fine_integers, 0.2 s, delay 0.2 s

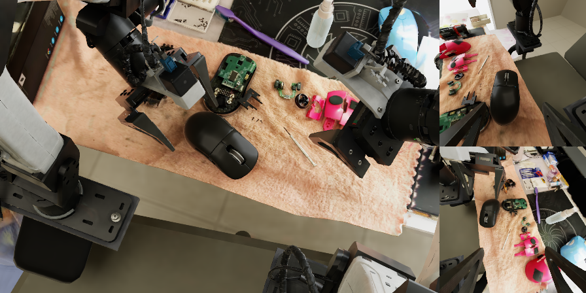R 201 -117 153, 21 66 -72, 97 -23 7, 94. L 149 65 77, -30 -76 -57, -93 37 -2, 84. Camera -104 -74 720, 34 13 -93, 35 -94 0
20087,-11664,15286,-20008,-16336,-8780,9400,14946,6517,7706,12575,-18855,6797,8438

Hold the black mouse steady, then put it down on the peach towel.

20089,-11665,15288,-20008,-16337,-8782,9400,16392,5308,4691,12212,-19466,7671,8380
